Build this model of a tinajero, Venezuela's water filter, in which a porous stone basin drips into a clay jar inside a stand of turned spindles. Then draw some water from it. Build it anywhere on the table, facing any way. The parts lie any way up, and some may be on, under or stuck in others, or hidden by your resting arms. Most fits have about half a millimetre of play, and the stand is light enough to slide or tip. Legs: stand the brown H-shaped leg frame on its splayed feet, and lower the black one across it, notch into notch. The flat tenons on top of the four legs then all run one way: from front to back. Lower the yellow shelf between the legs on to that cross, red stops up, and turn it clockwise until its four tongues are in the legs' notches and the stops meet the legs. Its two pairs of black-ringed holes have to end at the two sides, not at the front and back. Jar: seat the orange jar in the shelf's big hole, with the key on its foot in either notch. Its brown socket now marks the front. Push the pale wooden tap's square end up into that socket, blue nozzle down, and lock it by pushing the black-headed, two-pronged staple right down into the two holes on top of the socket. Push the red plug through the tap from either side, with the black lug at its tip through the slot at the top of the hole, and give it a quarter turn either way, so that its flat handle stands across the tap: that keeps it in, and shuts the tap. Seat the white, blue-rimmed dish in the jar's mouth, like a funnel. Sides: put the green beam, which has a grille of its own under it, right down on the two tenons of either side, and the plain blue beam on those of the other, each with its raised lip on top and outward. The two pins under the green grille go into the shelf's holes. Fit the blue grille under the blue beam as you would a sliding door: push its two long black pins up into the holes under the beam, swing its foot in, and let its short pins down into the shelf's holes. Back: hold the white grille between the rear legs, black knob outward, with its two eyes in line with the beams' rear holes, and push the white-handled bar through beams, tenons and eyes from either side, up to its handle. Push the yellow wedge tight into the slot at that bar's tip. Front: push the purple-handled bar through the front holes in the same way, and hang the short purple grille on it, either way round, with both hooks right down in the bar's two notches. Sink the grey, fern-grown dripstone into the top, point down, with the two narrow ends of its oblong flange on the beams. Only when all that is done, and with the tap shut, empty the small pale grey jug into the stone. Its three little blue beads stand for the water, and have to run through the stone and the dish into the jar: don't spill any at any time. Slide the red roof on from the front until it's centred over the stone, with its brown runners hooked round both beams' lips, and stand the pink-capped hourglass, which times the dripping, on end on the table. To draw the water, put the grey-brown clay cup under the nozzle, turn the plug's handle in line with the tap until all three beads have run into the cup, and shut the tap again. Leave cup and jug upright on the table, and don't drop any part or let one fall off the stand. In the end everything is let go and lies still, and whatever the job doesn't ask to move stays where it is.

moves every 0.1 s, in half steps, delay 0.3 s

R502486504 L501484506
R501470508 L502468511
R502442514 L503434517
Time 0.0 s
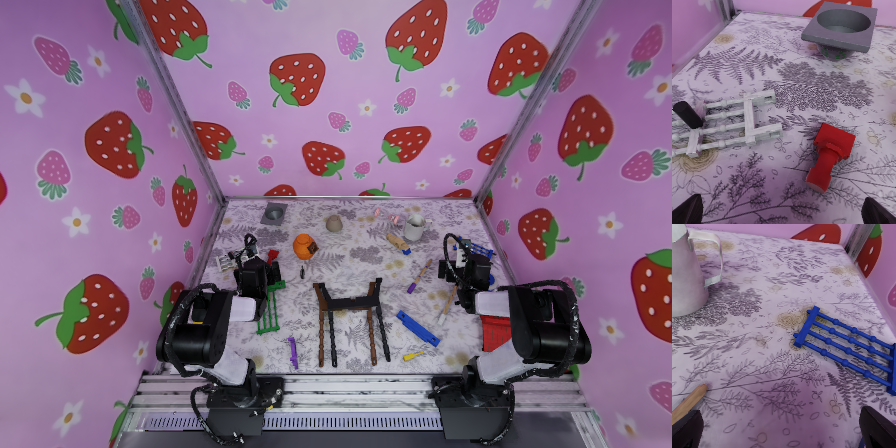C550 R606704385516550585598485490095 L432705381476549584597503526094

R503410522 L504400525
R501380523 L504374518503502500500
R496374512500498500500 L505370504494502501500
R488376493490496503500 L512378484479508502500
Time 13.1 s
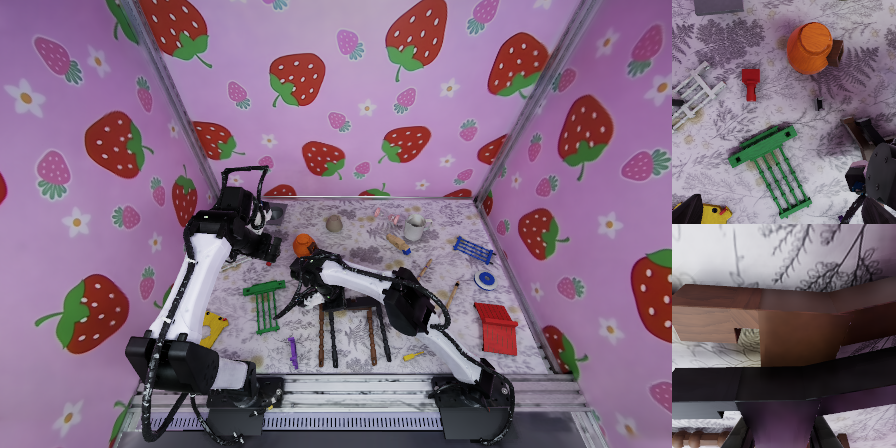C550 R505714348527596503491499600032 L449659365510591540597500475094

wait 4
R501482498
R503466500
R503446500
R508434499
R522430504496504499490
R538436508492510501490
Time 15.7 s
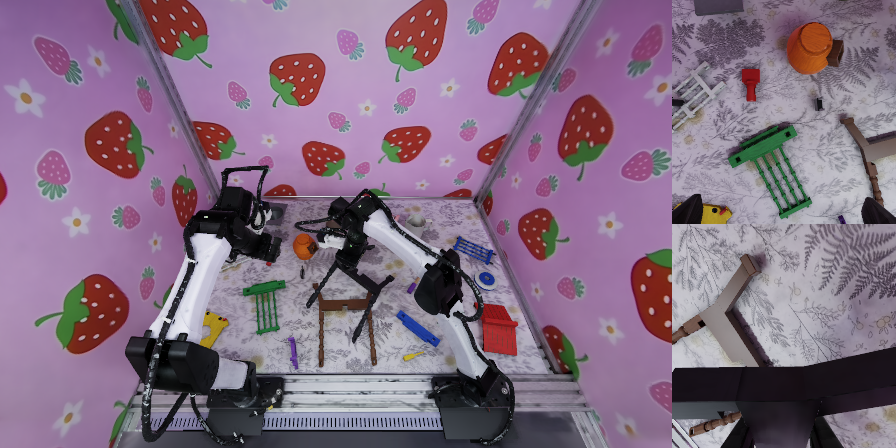C550 R509686369479598493550517585032 L449659365510591540597500475094

R480428567503542550490
R482424569502542551490
R484422573504540552490
R485418574504540552490
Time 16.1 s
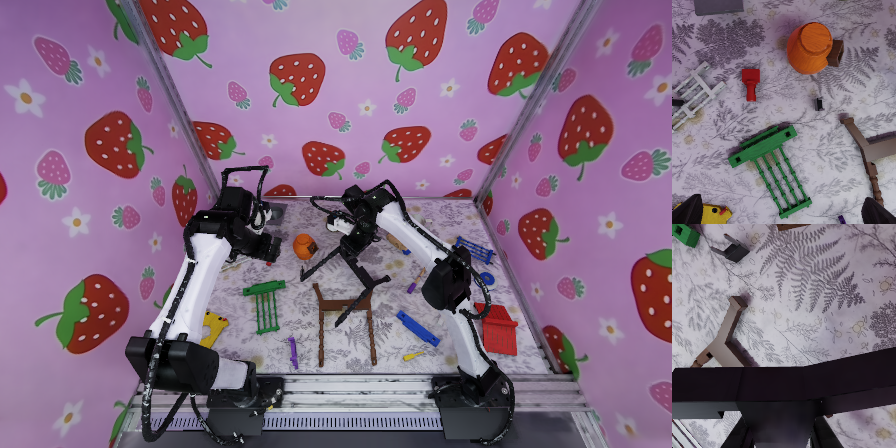C550 R510682378464593498564526572032 L449659365510591540597500475094

R489414576505538554490
R490410577507538555490
R495404578508536556490
R498398580510536557490
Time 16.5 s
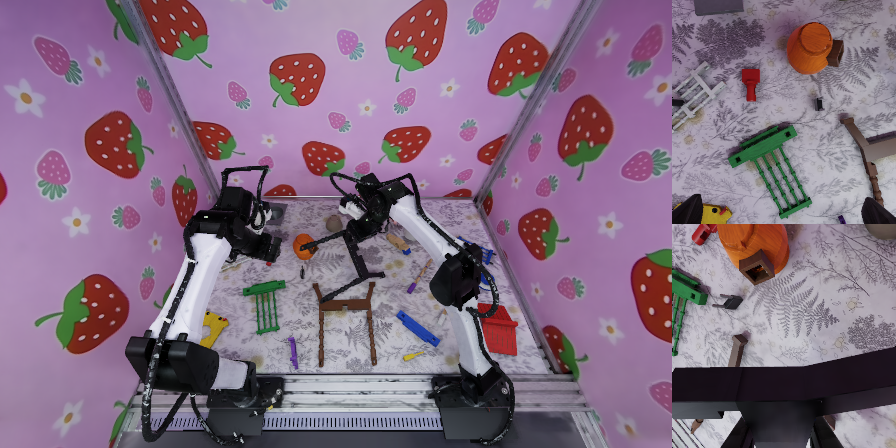C550 R513676388451587506574538556032 L449659365510591540597500475094

R501392583512534558490
R506388584513534559490
R495402564515522551490
R499398562518520550490 L503494500500504503460
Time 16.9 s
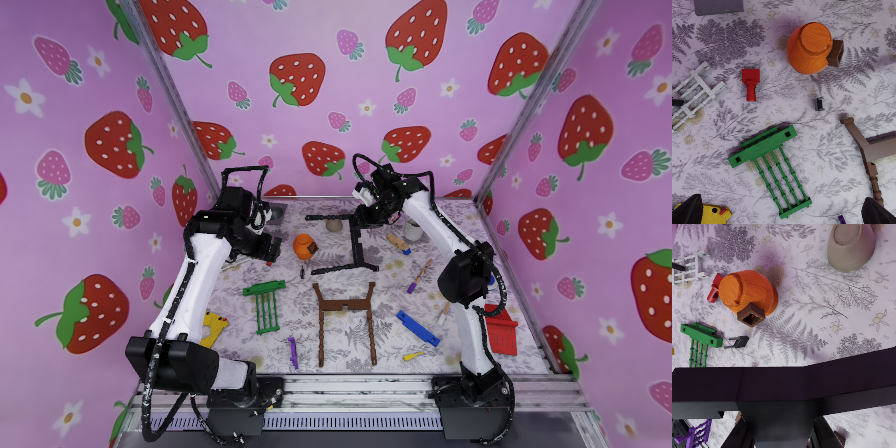C550 R517670398440578517577551538032 L449659365510591540597500475094

R503392564519520551490 L507490500499508504460
R498396553520514547490 L506490499499508504468
R511386560522516548490 L511494498500516507489
R518380563524518552490 L517500497497522510494
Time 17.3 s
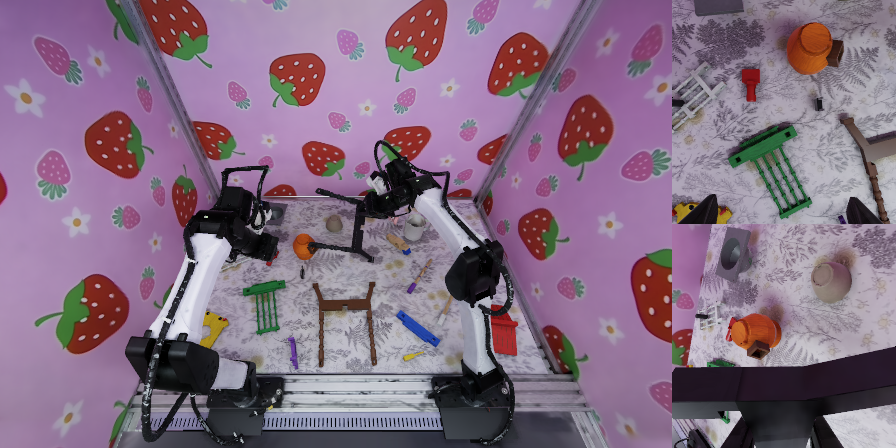C550 R521665407433570527574562525032 L450658365510591540597501474055

R511386553524514548490 L517502497497522510500
R515382553527514547490 L520504500497526510500
R515378551528512546490 L521506498498528513500
R514378548530510544490 L523504499498528513500
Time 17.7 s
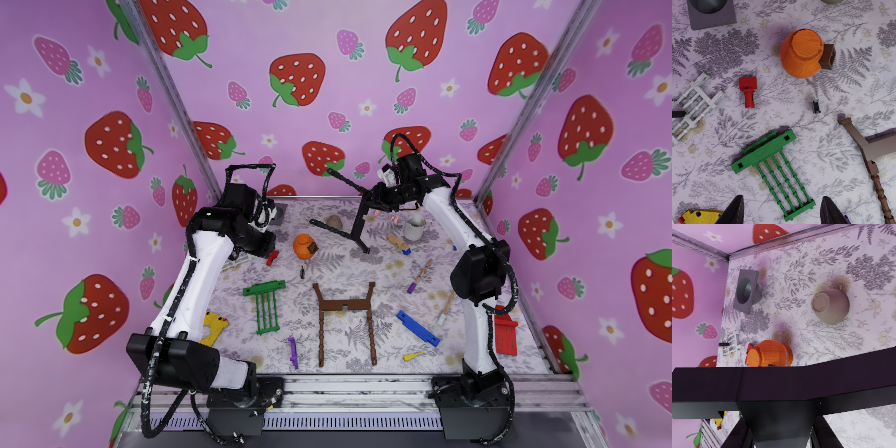C550 R527660415429561536568572514032 L452657366511591540594504466045

R507386538530506537490 L516504499497522510500
R505388531531504535490 L510504497498518509500
R502392524531502533490 L510504497498518509500
R502394521531500533490 L512504497498518509500
